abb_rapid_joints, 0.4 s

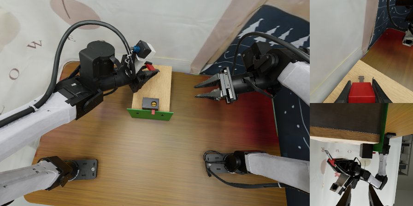R joints 0 87 60 -71 -69 78, 235 -154 199, -4 93 -36, -100 -7 -6, 25. L joints -36 88 52 9 24 11, 323 -10 189, 43 -80 -42, -88 -47 0, 30. Camera 85 -3 609, 27 -3 -96, -4 -100 2
T_ROB_R: MoveAbsJ [-0.5,87.2,60.2,-71.2,-68.5,77.9], vmax, fine, tool0;
T_ROB_R: g_MoveTo 24.6;
T_ROB_L: MoveAbsJ [-36.2,88.2,52.1,8.7,23.6,11.1], vmax, fine, tool0;
T_ROB_L: g_MoveTo 30.2;

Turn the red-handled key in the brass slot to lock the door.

T_ROB_L: MoveAbsJ [-34.8,91.6,50.3,11.9,29.1,14.7], vmax, fine, tool0;
T_ROB_L: g_MoveTo 19.6;
